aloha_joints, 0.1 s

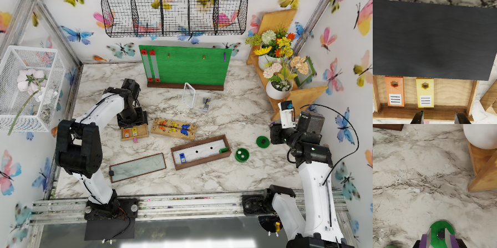R joints -16 48 43 -41 -12 -12, 259 -325 175, 70 6 -71, 8 -100 0, 31. L joints -13 106 76 -57 1 -25, 338 231 60, 6 -1 -100, 21 -98 2, 29. Camera -91 16 901, 45 -1 -89, -3 -100 0
[-0.229, 1.859, 1.327, -0.988, 0.012, -0.443, 0.31, -0.275, 0.839, 0.743, -0.709, -0.212, -0.214, 0.32]

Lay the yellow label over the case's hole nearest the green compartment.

[-0.208, 1.859, 1.317, -1.042, 0.019, -0.424, 0.30, -0.275, 0.839, 0.743, -0.709, -0.212, -0.214, 0.31]
